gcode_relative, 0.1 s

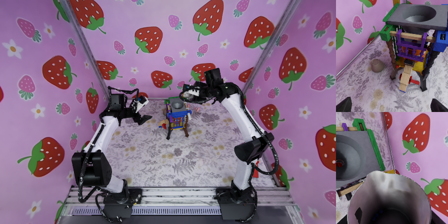R 461 -85 345, 62 44 -65, 77 -20 60, 70. L 396 186 267, 51 -71 -49, -85 -50 -15, 94. Camera -124 55 882, 64 0 -77, 0 -100 -1

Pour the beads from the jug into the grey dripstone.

T1 G91 G1 X0.2 Y-0.1 Z-1.1 A-0.2 B0.4 C0.2 S29.1
T2 G91 G1 X0.0 Y0.0 Z0.0 A0.0 B0.0 C0.0 S94.4
